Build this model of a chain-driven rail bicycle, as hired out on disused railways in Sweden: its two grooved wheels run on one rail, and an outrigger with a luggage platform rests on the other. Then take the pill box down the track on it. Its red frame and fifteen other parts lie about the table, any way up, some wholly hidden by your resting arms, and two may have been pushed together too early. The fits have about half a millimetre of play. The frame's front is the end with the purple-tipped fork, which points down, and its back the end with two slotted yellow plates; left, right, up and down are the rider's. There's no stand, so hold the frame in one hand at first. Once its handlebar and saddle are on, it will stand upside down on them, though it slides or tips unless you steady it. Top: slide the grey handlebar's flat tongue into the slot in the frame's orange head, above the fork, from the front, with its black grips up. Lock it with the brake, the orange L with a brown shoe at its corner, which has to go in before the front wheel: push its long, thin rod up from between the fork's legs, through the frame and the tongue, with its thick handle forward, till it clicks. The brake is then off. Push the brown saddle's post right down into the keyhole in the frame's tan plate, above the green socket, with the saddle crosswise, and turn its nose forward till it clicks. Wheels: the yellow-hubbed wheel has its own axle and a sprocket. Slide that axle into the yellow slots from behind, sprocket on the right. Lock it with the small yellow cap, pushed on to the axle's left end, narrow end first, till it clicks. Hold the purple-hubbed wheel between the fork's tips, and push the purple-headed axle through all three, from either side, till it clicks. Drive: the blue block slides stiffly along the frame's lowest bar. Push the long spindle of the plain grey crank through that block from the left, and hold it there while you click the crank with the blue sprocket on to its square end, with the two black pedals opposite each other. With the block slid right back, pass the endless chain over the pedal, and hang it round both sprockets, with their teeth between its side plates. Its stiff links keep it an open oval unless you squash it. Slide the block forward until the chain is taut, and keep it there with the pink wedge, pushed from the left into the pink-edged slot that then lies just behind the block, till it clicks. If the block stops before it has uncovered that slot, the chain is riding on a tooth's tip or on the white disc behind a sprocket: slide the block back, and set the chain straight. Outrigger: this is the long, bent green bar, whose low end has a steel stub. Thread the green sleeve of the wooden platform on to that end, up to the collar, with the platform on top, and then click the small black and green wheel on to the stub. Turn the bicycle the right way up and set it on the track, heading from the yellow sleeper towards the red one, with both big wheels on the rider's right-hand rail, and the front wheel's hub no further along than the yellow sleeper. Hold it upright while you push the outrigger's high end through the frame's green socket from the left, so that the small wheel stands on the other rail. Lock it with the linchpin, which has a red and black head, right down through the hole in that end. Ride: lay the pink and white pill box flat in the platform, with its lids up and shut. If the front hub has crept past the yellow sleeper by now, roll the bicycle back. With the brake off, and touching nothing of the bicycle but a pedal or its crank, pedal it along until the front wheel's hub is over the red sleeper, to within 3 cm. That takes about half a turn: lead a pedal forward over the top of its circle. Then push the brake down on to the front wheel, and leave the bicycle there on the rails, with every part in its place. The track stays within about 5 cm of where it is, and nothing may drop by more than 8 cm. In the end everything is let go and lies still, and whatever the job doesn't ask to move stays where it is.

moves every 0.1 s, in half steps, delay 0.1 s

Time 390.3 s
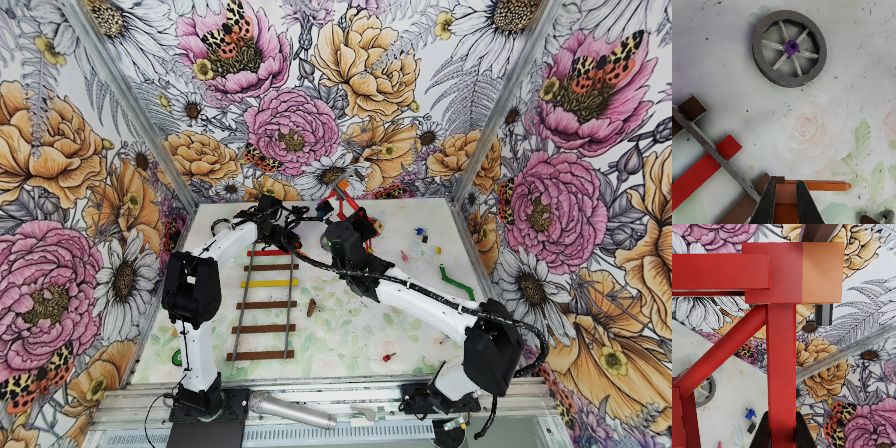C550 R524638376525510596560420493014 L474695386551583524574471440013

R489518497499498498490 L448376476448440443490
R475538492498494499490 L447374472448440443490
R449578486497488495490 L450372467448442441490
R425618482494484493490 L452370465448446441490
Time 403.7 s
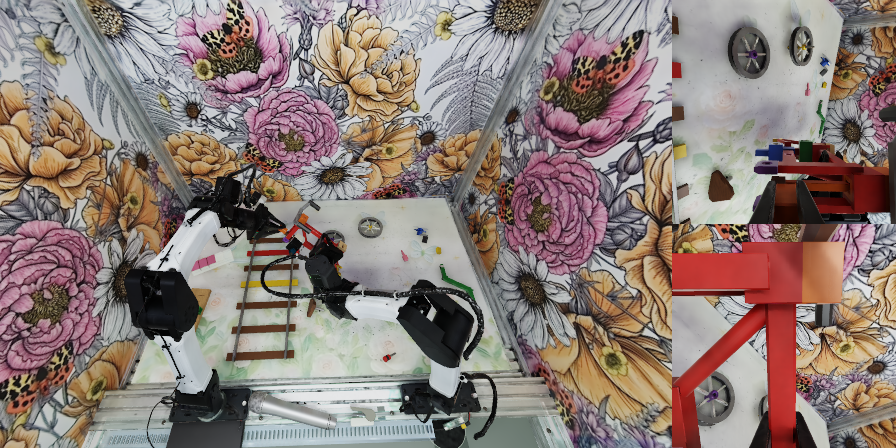C550 R497668376494510599560421511014 L467665381576560523560420511013

L500506500
L500506500
L500506500
L499506502
L498506501
L500506500
L500506500
L498506501
L498506501
L498506501
L500504500
L500504500
L498504501
L500504500
L500504500
L498504501
L500504500
R493522498496496493490 L506490500505502497490
R485540491490492484490 L514478498508506492490
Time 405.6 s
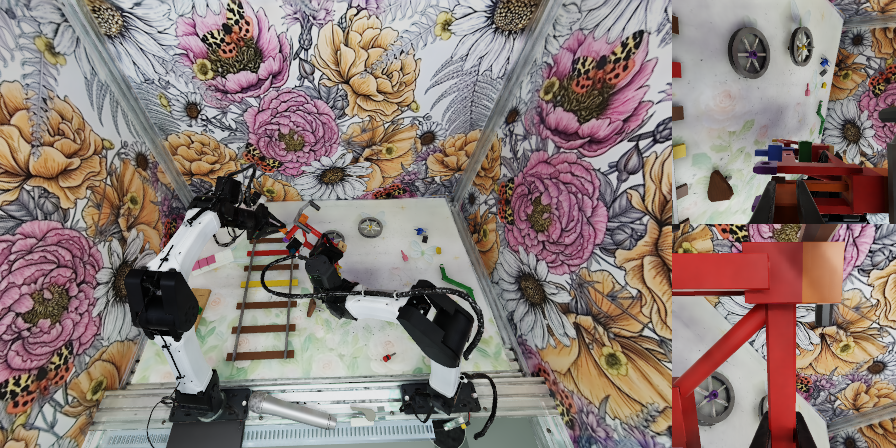C550 R497668376494510599560421511014 L467665381576560523560420511013

R478558487486488477490 L524458496510508491490
R473576482482484472490 L533440493513510488490
R475568484485484475490 L533436493511508487490
R478560487486486479490 L531434494506506484490
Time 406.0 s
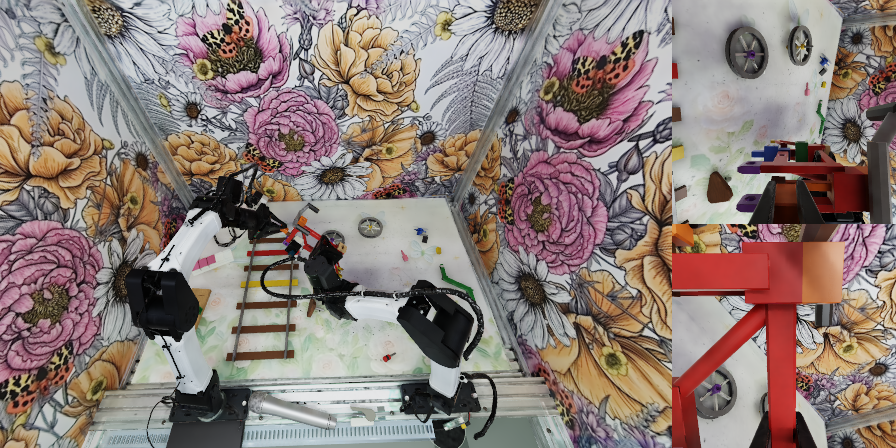C550 R497670376494512599556419514014 L468665381576560523560420510013

R478562487486486479490 L536432495510506481490
R478562487486486479490 L538430496513508478490
R478562487486486479490 L540428496516512481490
R478562487486486479490 L543422497521514484490
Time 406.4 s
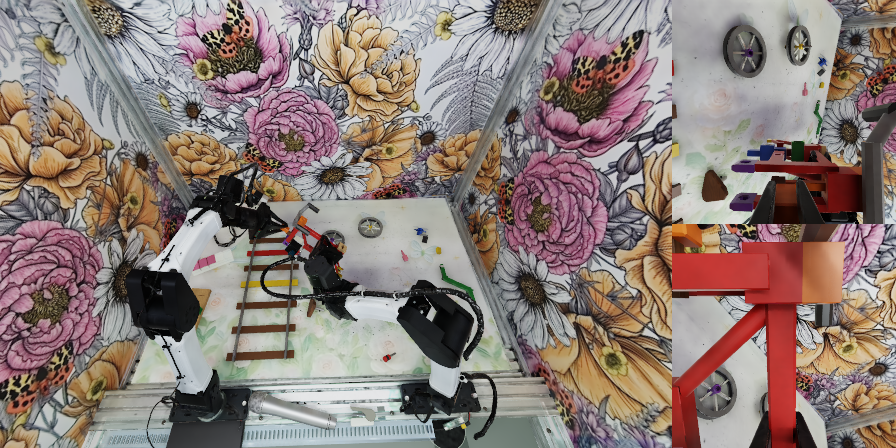C550 R497669376494512599556419514014 L469664381577560523559420512013

R478560487487486481490 L543418497518514489490
R478560487486486479490 L547414496516512492490
R480562489486486477490 L549416498513510486490
R480566487485486475490 L551420497510510481490
